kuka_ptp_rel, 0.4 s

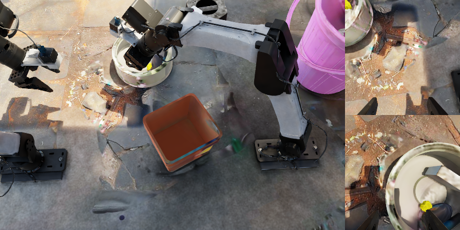R joints 58 124 111 -43 -1 0, 290 74 136, 27 48 -83, 86 -52 -2, 59. L joints -3 77 67 -83 30 97, 194 303 173, -9 -50 -86, -99 17 0, 63. Camera -200 -17 781, 40 -3 -92, -5 -100 1

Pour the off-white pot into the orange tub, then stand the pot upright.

R: PTP_REL {A1 1.38, A2 1.03, A3 -0.34, A4 1.62, A5 0.39, A6 0.60}
R: GRIP(60.0)
L: GRIP(61.9)
